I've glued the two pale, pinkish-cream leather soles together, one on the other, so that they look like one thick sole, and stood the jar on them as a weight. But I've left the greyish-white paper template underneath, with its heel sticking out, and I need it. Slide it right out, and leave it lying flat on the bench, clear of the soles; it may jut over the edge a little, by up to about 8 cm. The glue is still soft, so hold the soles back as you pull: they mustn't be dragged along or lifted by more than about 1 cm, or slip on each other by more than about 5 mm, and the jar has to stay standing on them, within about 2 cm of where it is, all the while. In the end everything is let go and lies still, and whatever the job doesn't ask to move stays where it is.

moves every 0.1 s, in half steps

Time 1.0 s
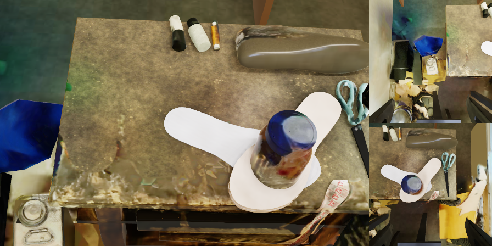C560 R566599323501587549600499501092 L432601322497588547600505499092

R500512510498504500500 L518510507498494498500
R502522520496508503500 L536522516495488497500
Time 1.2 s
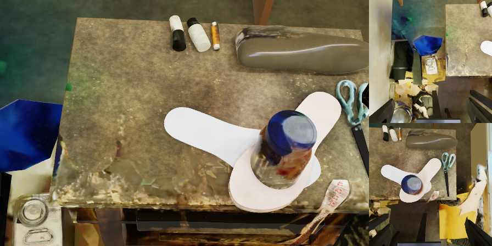C560 R566599323501587550600499500092 L434602323497589546600504498092

R504538530493514503500 L554532524493478493500
R503550536489516506500 L559538530492470491500
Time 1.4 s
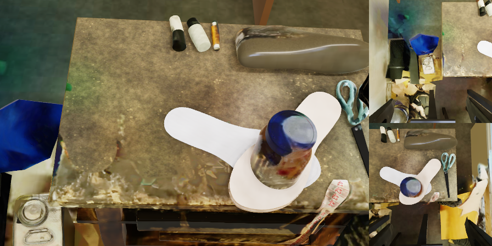C560 R567602326501588548600500497092 L439604325498590544600503500092

R501554536487518507500 L559542531492464491500
R503554536489520504500 L559542530492460491500
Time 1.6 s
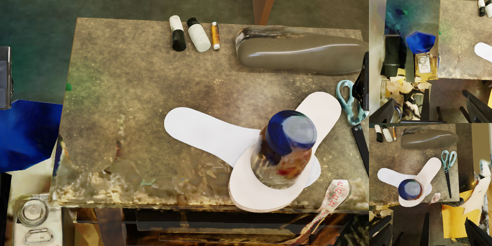C560 R567606329501589545600502494092 L445608327497591541600501506092

R501552536489520504500 L559542530492458491500
R503552536489520504500 L557542532492458491500
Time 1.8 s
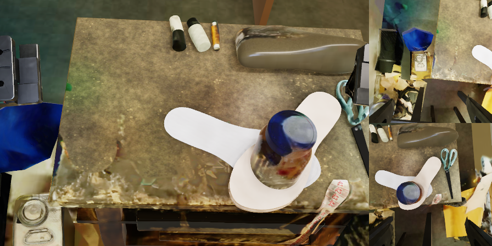C560 R567610333502590543599503489092 L451612329496592538599499513092

R503554536489522504500 L557542532492458491500
R502556534489522504500 L559542533492460491500
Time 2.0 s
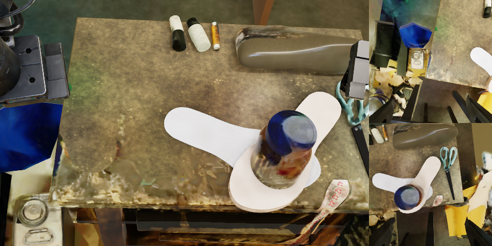C560 R568614336503591540599504485092 L456616331494594533598498521092

R500554535489520504500 L562538535494460491500
R500554535489520504500 L564534537498460490500
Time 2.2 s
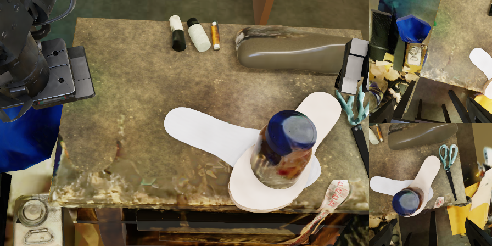C560 R568618339504593538598504480092 L462622333493596528596499529092

R500554535489520504500 L565526541500462490500
R500556533489520504500 L567520544502462489500
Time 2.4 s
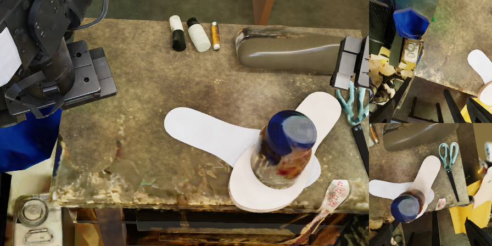C560 R568622342504594535597505476092 L467626335492597524593498536092

R500556533489520504500 L568520546504462489500
R500556533491520504500 L570524546502462489500
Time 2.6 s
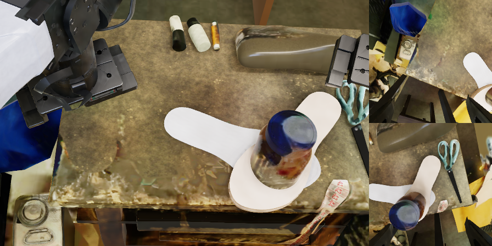C560 R568627345504595532596506471092 L473630337492597522590497543092

R500556533491520504500 L569524544502464487500
R500556531489522504500 L571526543502464487500
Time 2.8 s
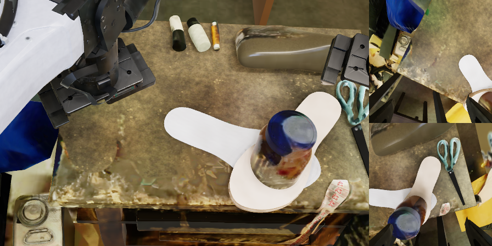C560 R569631348504595529594506467092 L478634340492598519586497550092

R500558531489522504500 L573528541500464488500
R500554535491520504500 L575528543500466488500
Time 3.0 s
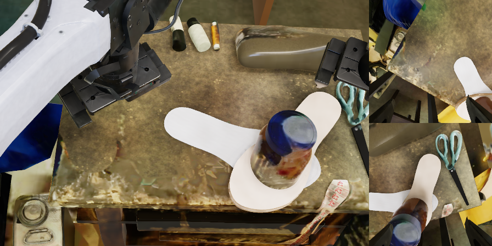C560 R569637350504597525592506462092 L484637343492598517582497557092

R501548536493520503500 L577532540499466486500
R499544539494520503500 L576536534497466486500
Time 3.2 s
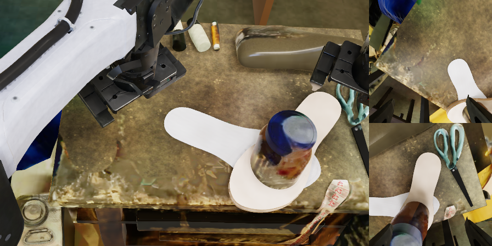C560 R569642351503598521590506457092 L489641345492598516578496563092

R500542543496520503500 L577538532495466485500
R500542541496520503500 L577540532493466485500
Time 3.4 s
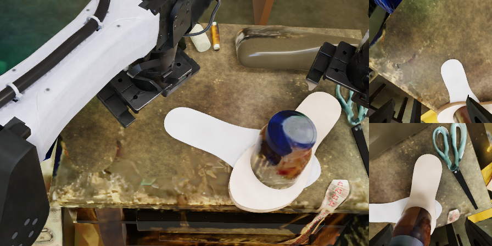C560 R569646354503598518588506453092 L495646348493599514572495569092

R499544539496520501500 L575542530493466485500
R499544539496520501500 L575544528493468485500
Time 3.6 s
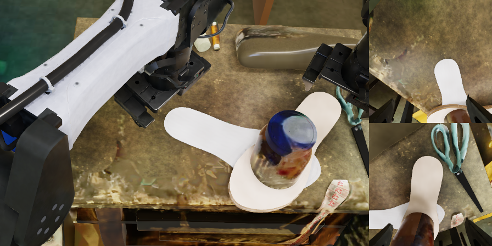C560 R569650356503599516586506449092 L500650351495599511567496574092

R499546537496520501500 L574548527493468485500
R499548535494520501500 L572552525493468485500
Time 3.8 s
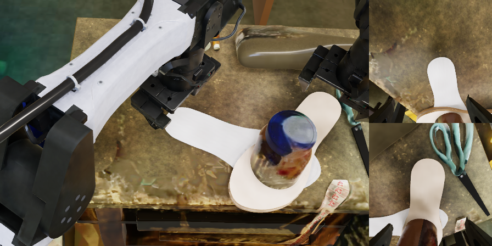C560 R570655358503599513583505445092 L505655353496600509561495579092

R500546531494518501500 L565550522493470485500
R499530527498514500500 L550534515493476487500
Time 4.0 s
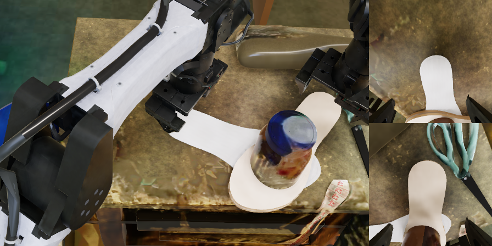C560 R570659360502599510581504441092 L509660354498600506556496583092

R498524523500512500500 L541528511496480489500
R498518521502510500500 L536524509498482488500
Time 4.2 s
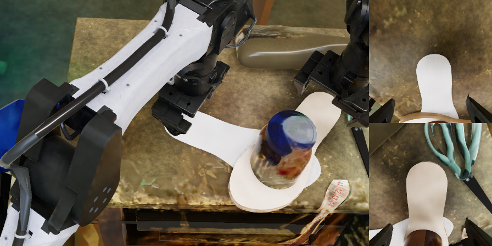C560 R570661360502600509579504439092 L511663355499600504551497586092

R498522521500510500500 L534526510498484490500
R497522517500508500500 L534526510496486491500
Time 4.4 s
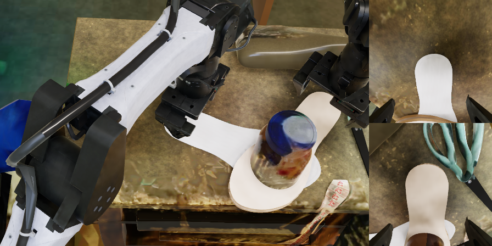C560 R570663361502600508578504438092 L512665355499600503548497588092

R497520517500508500500 L532522510498488490500
R497514515500506500500 L528516507498490492500
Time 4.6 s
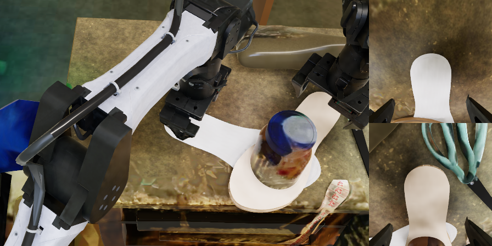C560 R570665361502600508577504436092 L513668356500600502546498589092

R496510513 L523506504501494494500
R497508515 L521506504501494494500
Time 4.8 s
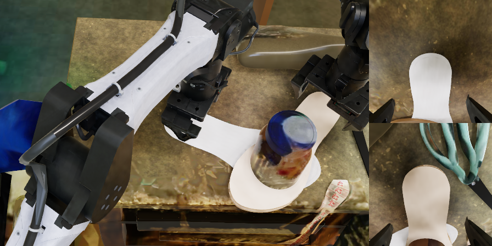C560 R570666361501600507577503436092 L514668356500600502544498590092

R497508515502504500500 L519510504499494494500
R497510515 L519516504498494492500
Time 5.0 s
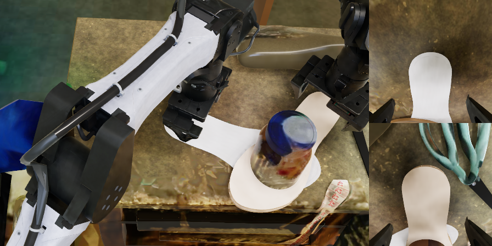C560 R570666361501600507576503435092 L514669356501600502543498590092

R497512515502506500500 L517518505498494492500
R496508513 L515512503499496494500
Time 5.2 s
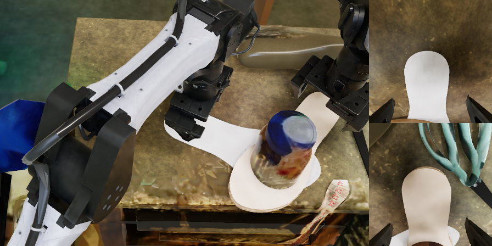C560 R570667362501600507576503435092 L515669357503600503542496591092

R496506511 L509512496
R496504511 L507512497
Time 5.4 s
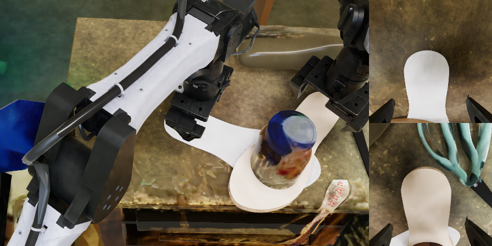C560 R570667362501600507575503434092 L515669357503600503542496591092

R496502511 L507512497
R496502511 L507512497
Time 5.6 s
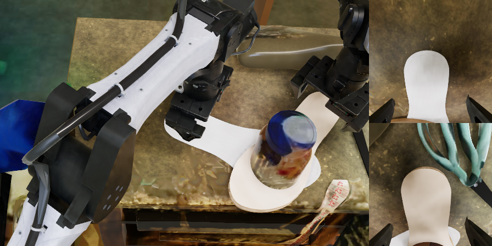C560 R570667362501600507575503434092 L515669357503600503542496591092

R496502511 L507512497
R496502509 L506510497
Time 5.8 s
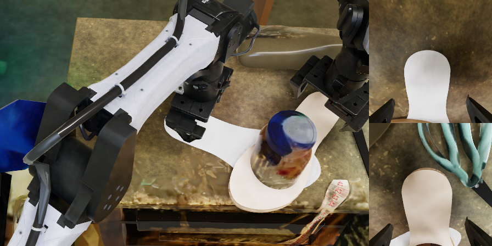C560 R570668362501600507575503433092 L515670356503600502541497591092

R497500507 L506506499
R499498504 L504500501
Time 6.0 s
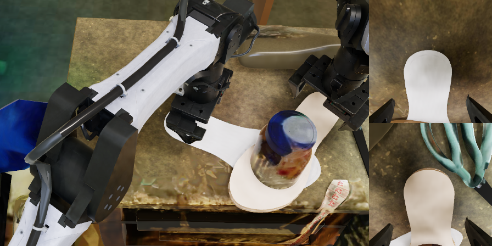C560 R570667363501600507575504433092 L516671356503600501541498591092

L504498501
L504496501
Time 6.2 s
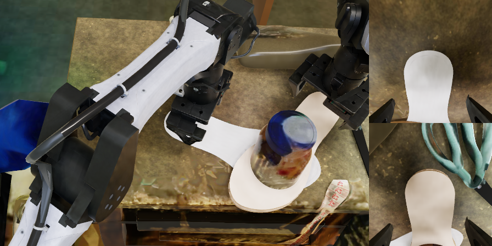C560 R570667363501600508574504433092 L516672356503600500541498591092

L505494503
L503492504
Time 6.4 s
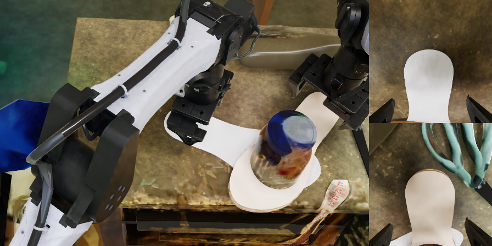C560 R570667363502600508574504433092 L516672356503600501541498591092

L501492504
L501494504
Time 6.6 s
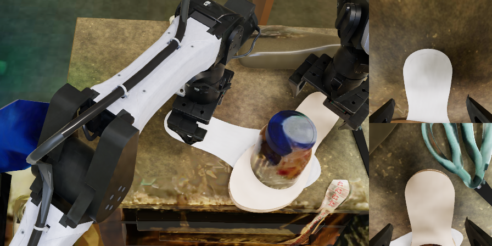C560 R570667363502600508574504433092 L516671356503600501541498591092

L500496502
L500496502
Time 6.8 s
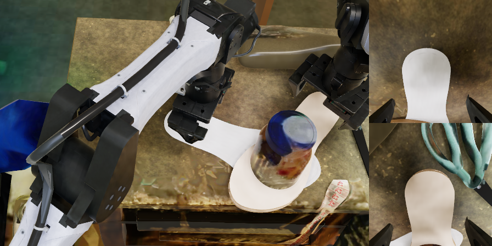C560 R570667363502600507574504433092 L516671356504600501541497591092

hold
hold
R499512504498498500500 L494508501496500503500
